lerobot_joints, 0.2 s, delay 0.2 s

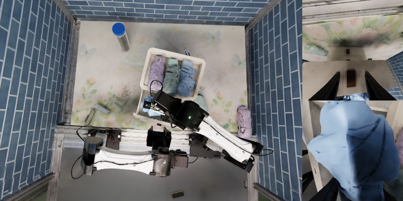R joints 59 91 99 -85 4 -24, 171 -40 247, 16 16 -97, 98 -15 13, 53. L joints -95 102 95 -88 -33 89, 69 -9 204, 55 2 -83, 5 100 6, 56. Camera 124 24 926, 11 1 -99, 5 -100 -1
{"right_j1.pos": 59.5, "right_j2.pos": 91.3, "right_j3.pos": 98.9, "right_j4.pos": -84.5, "right_j5.pos": 3.7, "right_j6.pos": -23.9, "right_grip.pos": 58, "left_j1.pos": -94.8, "left_j2.pos": 101.7, "left_j3.pos": 95.5, "left_j4.pos": -88.0, "left_j5.pos": -33.0, "left_j6.pos": 88.6, "left_grip.pos": 61}

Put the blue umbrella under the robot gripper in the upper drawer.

{"right_j1.pos": 58.6, "right_j2.pos": 89.6, "right_j3.pos": 88.1, "right_j4.pos": -76.6, "right_j5.pos": 1.5, "right_j6.pos": -23.8, "right_grip.pos": 13, "left_j1.pos": -94.8, "left_j2.pos": 101.7, "left_j3.pos": 95.5, "left_j4.pos": -88.0, "left_j5.pos": -33.0, "left_j6.pos": 88.6, "left_grip.pos": 61}
